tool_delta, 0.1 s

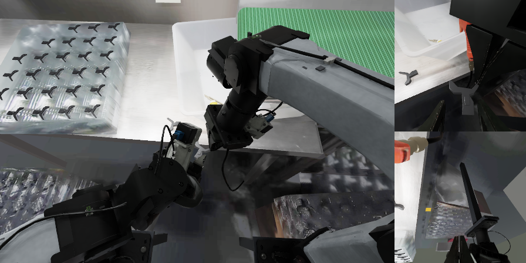R 29 420 172, -32 92 -21, 32 -11 -94, 3. L -16 420 152, 47 55 70, 86 -8 -51, 42. Camera 559, -2 89 45, 100 2 0

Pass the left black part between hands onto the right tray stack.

R543513494501502499497 L506498497499501500501
